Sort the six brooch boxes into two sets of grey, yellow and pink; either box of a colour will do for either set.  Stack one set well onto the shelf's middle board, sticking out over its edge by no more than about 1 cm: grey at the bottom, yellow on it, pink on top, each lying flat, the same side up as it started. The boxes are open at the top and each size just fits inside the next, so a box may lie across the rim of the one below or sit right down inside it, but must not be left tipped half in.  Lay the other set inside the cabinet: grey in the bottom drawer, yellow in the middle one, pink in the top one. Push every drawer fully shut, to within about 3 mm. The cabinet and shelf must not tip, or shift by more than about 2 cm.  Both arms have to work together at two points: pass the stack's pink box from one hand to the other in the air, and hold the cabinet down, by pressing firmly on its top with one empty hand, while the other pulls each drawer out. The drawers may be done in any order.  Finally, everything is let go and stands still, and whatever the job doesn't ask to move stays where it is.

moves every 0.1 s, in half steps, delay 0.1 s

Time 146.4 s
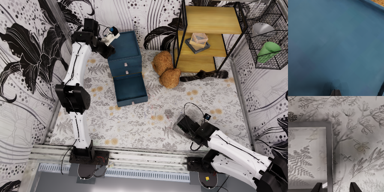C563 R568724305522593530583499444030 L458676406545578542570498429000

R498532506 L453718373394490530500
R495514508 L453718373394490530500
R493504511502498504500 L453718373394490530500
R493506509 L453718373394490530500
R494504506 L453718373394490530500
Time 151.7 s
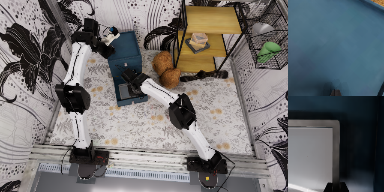C563 R488727373493593536597499522007 L458676406545578542570498429000

R500506498 L453718373394490530500
R500506498 L453718373394490530500
R500506498 L453718373394490530500
R500506498 L453718373394488530500
R500506498 L453718373394490530500
R500506498 L453718373394490530500
R500504498 L453718373394490530500
R500504498 L453718373394490530500
R500504498 L453718373394490530500
R500504498 L453718373394490530500
R500504498 L453718373394490530500
R500504498 L453718373394490530500
R500504498 L453718373394490530500
R502504498 L453718373394490530500
R502504498 L453718373394490530500
R502504498 L453718373394490530500
R502504498500500500515 L453718373394490530500
R502504498500500500515 L453718373394490530500
R502504498498500498513 L453718373394490530500
R502492502 L453718373394490530500
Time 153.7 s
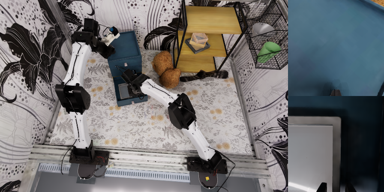C563 R488730373493594534597499523021 L458676406545578542570498429000

R500480504 L453718373394490530500
R500480502 L453718373394490530500
R508458495504502498500 L453718373394490530500
R515436491504502496500 L453718373394490530500
R506394502516504503505 L453718373394490530500
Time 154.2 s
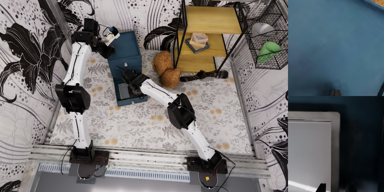C563 R489729372494594533597498523021 L458676406545578542570498429000

R495352518529506510505 L453718373394490530500
R485312513554508522500 L453718373394490530500
R478290504573510533500 L452718371394490530500
R490328467581508532500 L453718373394490530500
R492372452585508532500 L453718373394488530500
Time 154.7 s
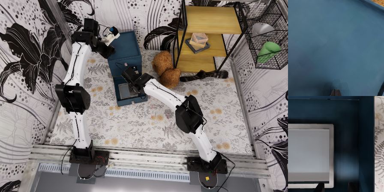C563 R490708368490584553598499522026 L458676406545578542570498429000

R504424446582510530495 L453718373394490530500
R508448449580510528495 L453718373394490530500
R509456455580512530494 L451718373394488530500
R505450460581510534500 L453718373394490530500
R498458476577508536495 L453718373394490530500
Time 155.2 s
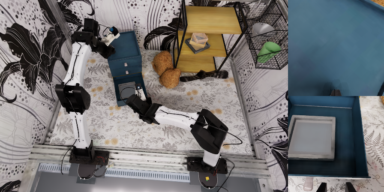C563 R494711352485562577597495523020 L458676406545578542570498429000

R493468490571506537500 L453718373394490530500
R491488509561504534495 L453718373394490530500
R489520515550502528500 L453718373394490530500
R488530527531498514500 L453718373394490530500
R485522539519496507500 L453718373394490530500
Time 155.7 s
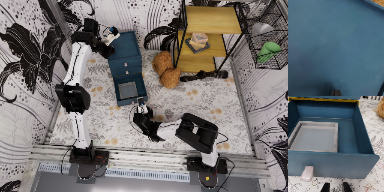C563 R494724349479535591597495525013 L458676406545578542570498429000

R482490557510498505500 L453718373394490530500
R479482570506498506500 L453718373394490530500
R474482584504496506500 L453718373394490530500
R471494590502494502500 L453718373394490530500
R471498598500496500500 L453718373394490530500
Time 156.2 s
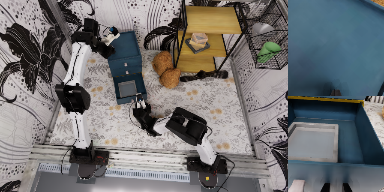C563 R491725363478532592597496524013 L458676406545578542570498429000

R471498602 L453718373394490530500
R471498602 L453718373394490530500
R471500602 L453718373394490530500
R475498592500496500500 L452718371394490530500
R478496582500498500500 L453718373394490530500
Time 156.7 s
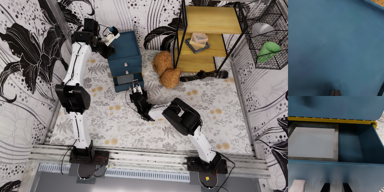C563 R486725385479532593597496523013 L458676406545578542570498429000

R482496561 L453718373394490530500
R486496549502498502500 L453718373394490530500
R489492543504500504500 L452718371394490530500
R489486545506502506500 L452718371394490530500
R492484533506502506500 L453718373394490530500
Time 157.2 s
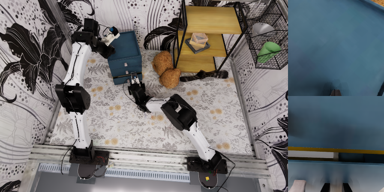C563 R484725395479532593597497523013 L458676406545578542570498429000

R497486520504500504500 L452718371394490530500
R499486508 L453718373394490530500
R498488506 L453718373394490530500
R498486506 L453718373394490530500
R498486506504500504500 L453718373394490530500
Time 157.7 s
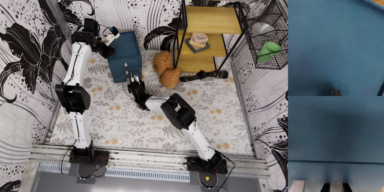C563 R483725397480531593597497522013 L458676406545578542570498429000

R496486506 L453718373394490530500
R498486506504500504500 L453718373394490530500
R498486504 L453718373394488530500
R498490504 L453718373394490530500
R498492502 L453718373394490530500
R512484469507504508516 L465686402415492522500
R523478436509508511516 L477652432435496515500
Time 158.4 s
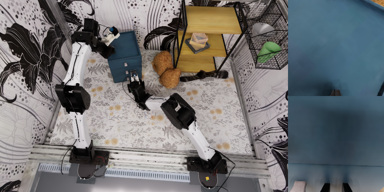C563 R483724398479530593597498522020 L458676406545578542570498429000

R538464389504508506536 L489602463458498507500
R536428363500508502528 L502552494482500499500
R513382377506502506528 L511508513501500490500
R499368404509498511515 L519460537521502482500
R506414445505500508507 L504428504526498476518
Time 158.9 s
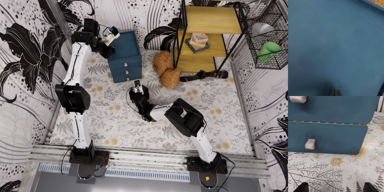C563 R488719377479530593597496523066 L458675407546578543570498429000

R516470471 L484396471528494472518
R521508482494506496500 L451400413517488483540
R521518484494506494500 L427398385516484493535
R519516487494506494500 L436422392510484497540
R517512487494506496500 L449452413506488498523
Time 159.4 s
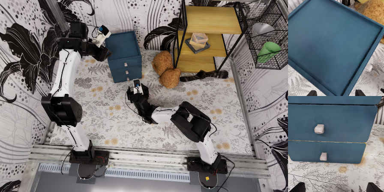C563 R487710374477526594597499525069 L451662394549569553574498433053

R515506489496506496500 L473484458502494498510
R510498493 L487510481496496498500
R504488496 L496514494494498498500
R498484498 L498510498
R496488498 L498506498
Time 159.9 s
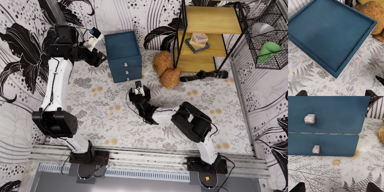C563 R490712373481530594598497521069 L447657386547567557577500436069

R496496498 L498506498
R496502498 L498506498
R496502498 L498506498
R496502498 L498506498
L498504498
L498504500
